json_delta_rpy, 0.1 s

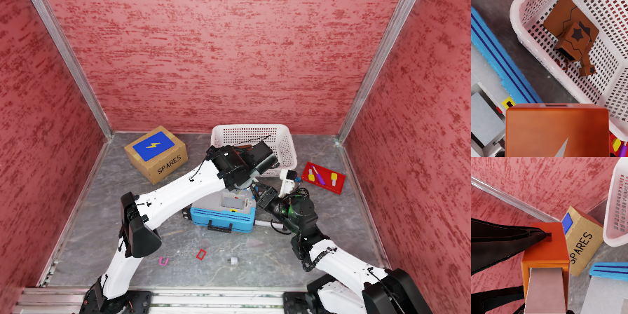R 295 -109 230, 74 67 -2, 31 -37 -88, 20. L 336 -61 243, 65 1 -76, 59 -64 49, 57. Camera -135 -45 882, 64 -1 -77, 1 -100 1

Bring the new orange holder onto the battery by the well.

{"right": {"grip": 0.34}, "left": {"position": {"x": 0.8, "y": 0.2, "z": 0.6}, "rotation": {"roll": 0.0, "pitch": -0.5, "yaw": 0.3}, "grip": 0.50}}
